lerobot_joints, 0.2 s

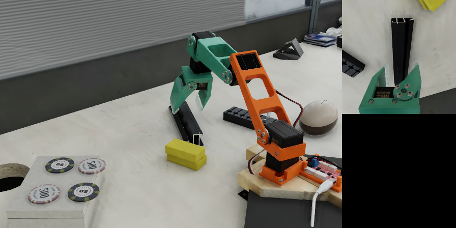R joints 54 42 -59 85 86, 162 -193 50, 15 -23 -96, 91 41 4, 37. Camera 20 499 352, 22 -88 -42, -97 -24 -1
{"j1.pos": 53.5, "j2.pos": 42.2, "j3.pos": -59.1, "j4.pos": 85.0, "j5.pos": 85.7, "grip.pos": 44}

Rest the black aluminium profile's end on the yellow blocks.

{"j1.pos": 53.5, "j2.pos": 44.3, "j3.pos": -56.7, "j4.pos": 81.7, "j5.pos": 84.5, "grip.pos": 42}
